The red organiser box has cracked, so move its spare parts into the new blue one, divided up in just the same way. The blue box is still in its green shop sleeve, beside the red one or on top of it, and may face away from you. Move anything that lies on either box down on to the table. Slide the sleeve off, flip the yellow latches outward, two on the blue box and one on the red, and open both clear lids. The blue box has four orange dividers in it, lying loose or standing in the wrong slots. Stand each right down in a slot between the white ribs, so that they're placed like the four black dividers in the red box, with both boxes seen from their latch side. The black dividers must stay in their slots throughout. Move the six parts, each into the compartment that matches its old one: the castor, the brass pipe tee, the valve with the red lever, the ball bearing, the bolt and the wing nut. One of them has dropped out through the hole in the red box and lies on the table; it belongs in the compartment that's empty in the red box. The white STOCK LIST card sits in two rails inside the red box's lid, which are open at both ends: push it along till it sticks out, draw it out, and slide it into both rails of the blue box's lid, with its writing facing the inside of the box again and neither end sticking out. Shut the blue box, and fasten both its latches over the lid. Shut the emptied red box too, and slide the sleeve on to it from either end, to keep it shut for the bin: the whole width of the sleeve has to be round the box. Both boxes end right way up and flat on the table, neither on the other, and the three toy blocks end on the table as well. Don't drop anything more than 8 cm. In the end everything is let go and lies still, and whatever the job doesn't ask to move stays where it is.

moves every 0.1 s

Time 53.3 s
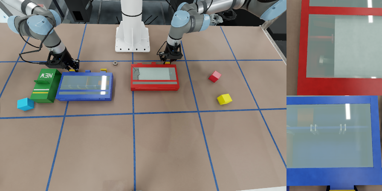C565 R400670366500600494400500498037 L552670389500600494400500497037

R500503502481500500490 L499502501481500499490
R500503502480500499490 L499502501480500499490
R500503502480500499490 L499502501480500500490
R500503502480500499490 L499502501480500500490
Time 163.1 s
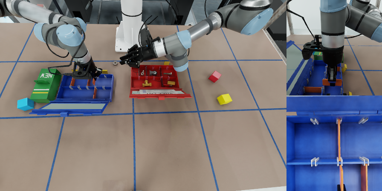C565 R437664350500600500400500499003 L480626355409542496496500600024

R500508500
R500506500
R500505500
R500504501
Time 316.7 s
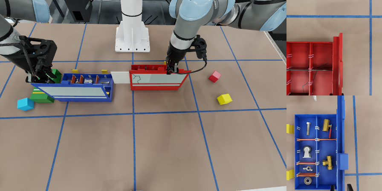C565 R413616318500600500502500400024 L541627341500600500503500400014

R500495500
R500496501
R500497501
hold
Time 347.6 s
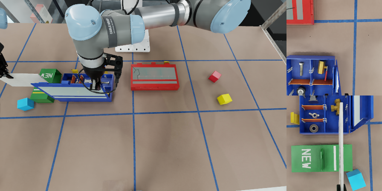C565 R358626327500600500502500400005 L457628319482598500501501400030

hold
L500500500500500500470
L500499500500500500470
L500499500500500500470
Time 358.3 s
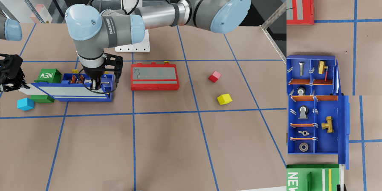C565 R376632317502600503502503400005 L457628319482598500501501400014

R522499501
R516499501
R511499500
R507499500
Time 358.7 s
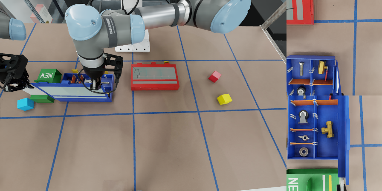C565 R380632317502600503502503400005 L457628319482598500501501400014

R504499500
R503499500500500500521
R502498500500500500521
R501492500500500500521
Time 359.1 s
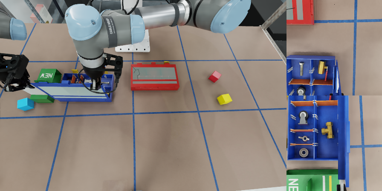C565 R380632317502600503502503400010 L457628319482598500501501400014

R501487499500500500521
R499482499500500500510
R498479499
R498477499
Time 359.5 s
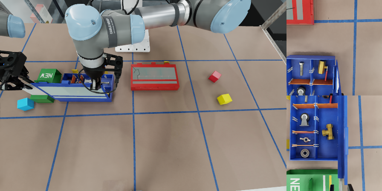C565 R381628317502600503502503400026 L457627319482598500501501400014

R497476499
R497480499
R497483499500501500530
R498486500500501500530
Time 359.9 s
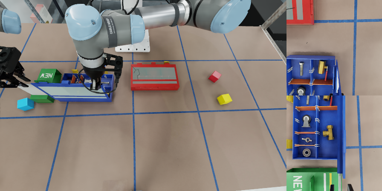C565 R381623317502600503502503400025 L457627319482598500501501400014

R498490500500501500530
R498493500500500500530
R498496500500500501517
R498498500
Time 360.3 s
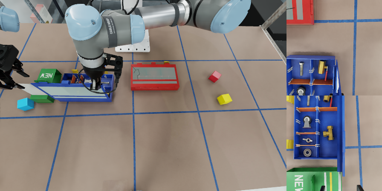C565 R381621317502600503502503400055 L457627319482598500501501400014

R498499500
R498500499
hold
hold
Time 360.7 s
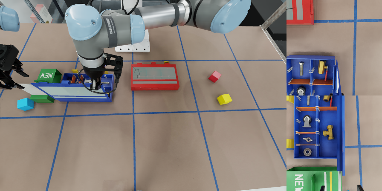C565 R380621317502600503502503400055 L457627319482598500501501400014

hold
R498501500
R497503500499502500500
R495506500498504501500
R492510500495507501500
R489514500493509502500
R487517500490512502500
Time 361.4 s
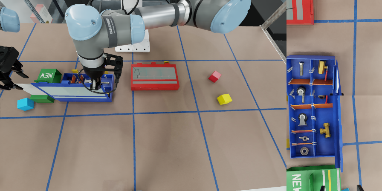C565 R378623317500600499497499400055 L457627319482598500501501400014

R486518499488514502500
R484518499486517501500
R484517499484520500500
R484515499482522498500
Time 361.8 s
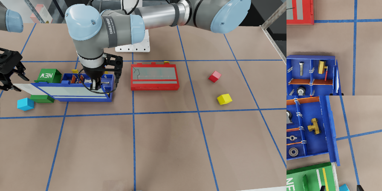C565 R374627316498599488484488402055 L457627319482598500501501400014

R485513500480524496500
R487509501478525493500
R488504502477527490500
R490499503477528487500
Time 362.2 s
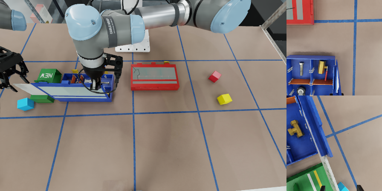C565 R370630316498596471463473411055 L457627319482598500501501400014

R492493504476528483500
R494487506477528480500
R496481508477528477500
R497476510478527474500
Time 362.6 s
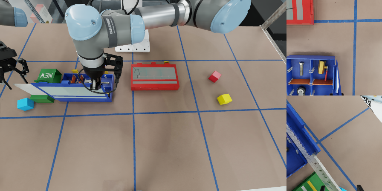C565 R368628317503588453439464429055 L457628319482598500501501400014

R498471511480527472500
R499468513481525470500
R500465514483524469500
R500463515485522469500
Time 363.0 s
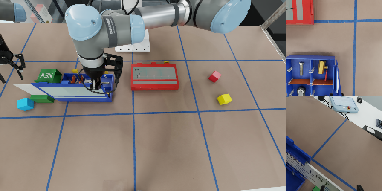C565 R368621319510578438418471450055 L457628319482598500501501400014

R500463515487519470500
R500464514489517471500
R500466513490515474500
R500470512492512477500
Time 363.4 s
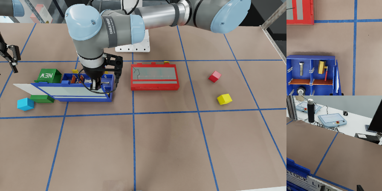C565 R367613322517567428407488466055 L457628319482598500501501400014

R500475510494509481500
R500481508496506486500
R500487506498504491500
R500492504499502495500
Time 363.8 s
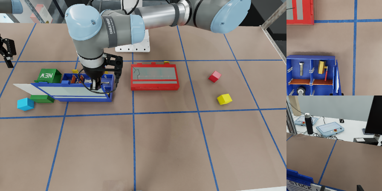C565 R367608324521562424404498472055 L457628319482598500501501400014

R501496503
R501498502
R501499501
R501499501
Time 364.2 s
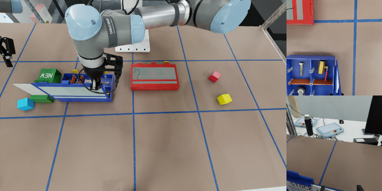C565 R367607324522562424404500473055 L457628319482598500501501400014

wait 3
R501511499
R500538497
R500571495
R500600496
R500612500
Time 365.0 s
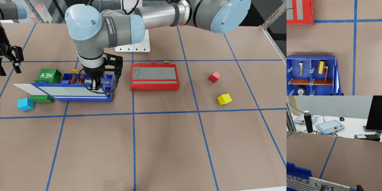C565 R367621324522562424404500472055 L457628319482598500501501400014

R500599503
R500571504
R500544503
R500524502
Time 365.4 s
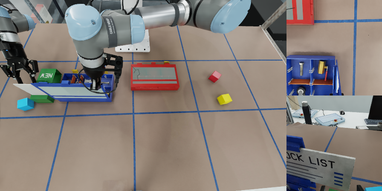C565 R367640325522562424404500472055 L457628319482598500501501400014

R500512500
R500505499
hold
R500497499
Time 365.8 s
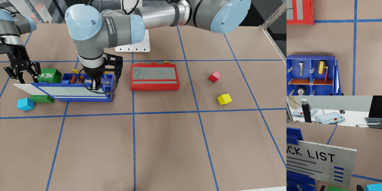C565 R367643325522562424404500472055 L457628319482598500501501400014

R500496499
R500495500
R500496500
R500497500
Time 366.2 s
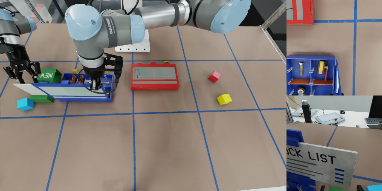C565 R368642325522561424404500472055 L457628319482598500501501400014

hold
hold
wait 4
R499501494
R499501488
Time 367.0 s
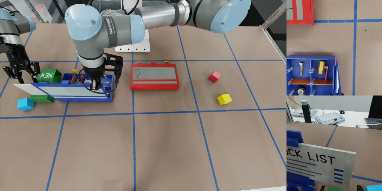C565 R367642324521562424404500473055 L457628319482598500501501400014

R499501483
R500500482
R501500483
R501499485
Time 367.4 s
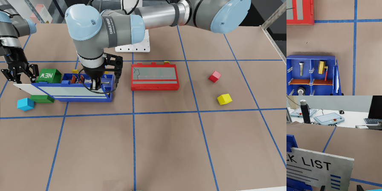C565 R367642321522562424404500473055 L457628319482598500501501400014

R501499487
R507499490
R513500493
R519500496
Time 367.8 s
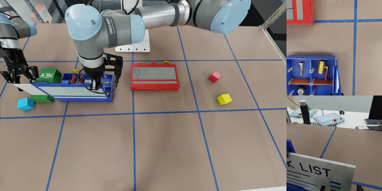C565 R368642318521562424404500473055 L457627319482598500501501400014

R522500498
R526499499
R527499500
R524499500
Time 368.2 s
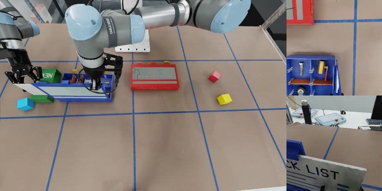C565 R373642318521562424404500473055 L457628319482598500501501400014

R524499500
R524499500
R525499500
R526499500
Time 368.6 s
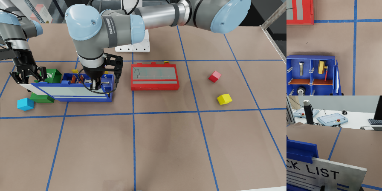C565 R378642318521562424404500473055 L457628319482598500501501400014

R527498500
R527498500
R524498500
R524499501
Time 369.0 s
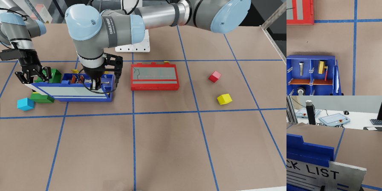C565 R384642318521562424404500473055 L457628319482598500501501400014

R524499503
R524499505
R525499505
R526499504
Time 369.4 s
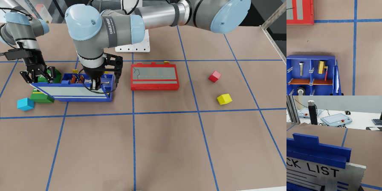C565 R389642319521562424404500473055 L457628319482598500501501400014

R526499502
R526498501
R525498500
R523498500
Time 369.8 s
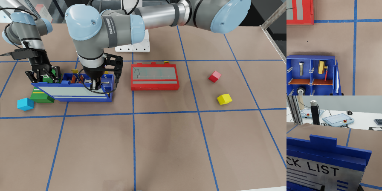C565 R395642319521562424404500473055 L457628319482598500501501400014

R521499500
R518499500
R512499502
R507499504
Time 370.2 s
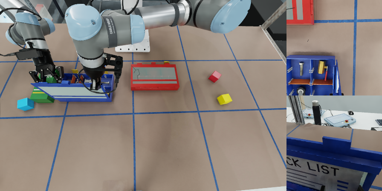C565 R398642320521562424404500473055 L457628319482598500501501400014

R503498505
R501498506
R499499508
R498499508
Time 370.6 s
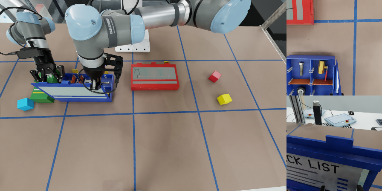C565 R399642321521562424404500473055 L457628319482598500501501400014

R498499508
R499499508
R499499507
R499499507
